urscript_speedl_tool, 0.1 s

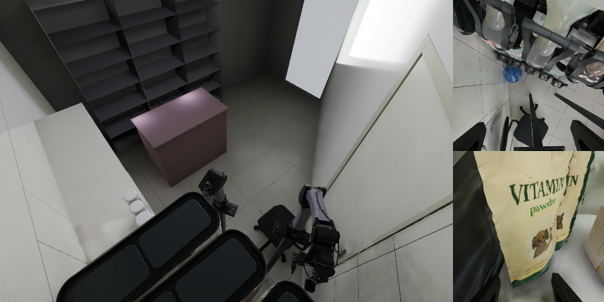R -263 1172 279, -65 14 -75, -75 0 66, 57. L 320 1012 165, -19 90 -40, -92 -1 40, 92. Camera 1526, 0 77 64, 100 0 0

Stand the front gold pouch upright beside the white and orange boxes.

speedl(in_tool([0.014, 0.006, 0.015, 0.00, 0.00, 0.00]), a=5) # right
rq_move(98) # right
speedl(in_tool([0.000, 0.000, 0.000, 0.00, 0.00, 0.00]), a=5) # left
rq_move(0) # left
